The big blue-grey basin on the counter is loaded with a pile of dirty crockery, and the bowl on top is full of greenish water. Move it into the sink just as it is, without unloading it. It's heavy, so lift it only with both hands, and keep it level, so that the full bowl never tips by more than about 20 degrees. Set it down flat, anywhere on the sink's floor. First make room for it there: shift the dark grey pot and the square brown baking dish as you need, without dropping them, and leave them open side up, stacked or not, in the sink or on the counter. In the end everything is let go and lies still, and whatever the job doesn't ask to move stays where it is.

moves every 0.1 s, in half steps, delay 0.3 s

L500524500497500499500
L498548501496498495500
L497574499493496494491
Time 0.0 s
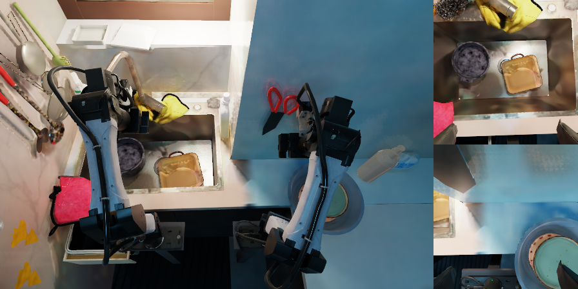C559 R561657340500589545600499503092 L438660359500589545600500498092

L500578494494496491491
L503574490498496490500
L503572492497496488493
L504574494497496488493
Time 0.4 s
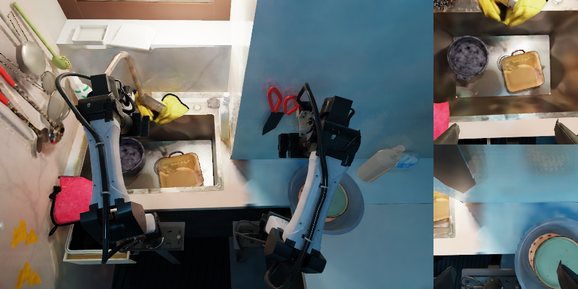C559 R561657340500589545600499503092 L437670360501592540600499499086

L505576496497496488500
L506554493500496489500
L506554493500496489493
L504560499502494488493
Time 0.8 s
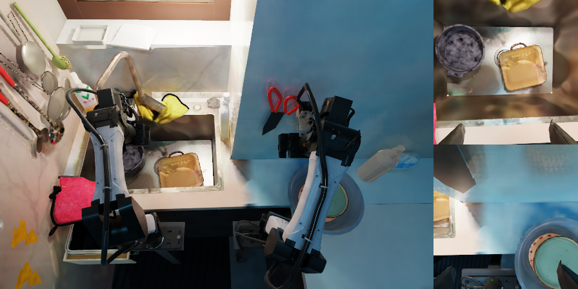C559 R561657340500589545600499503092 L437684360504593536600495501077

L505576496497494486500
L506556493497496488500
L505560496497496486493
L504572500497494486493
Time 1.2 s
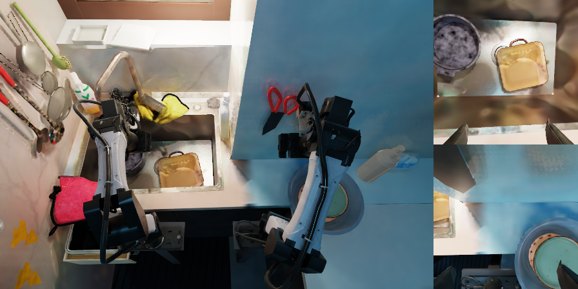C559 R561657340500589545600499503092 L437696360507594535600492503071

L505590496491494484500
L508570493492496486500
L507568495492496486493
L506572500497494486493
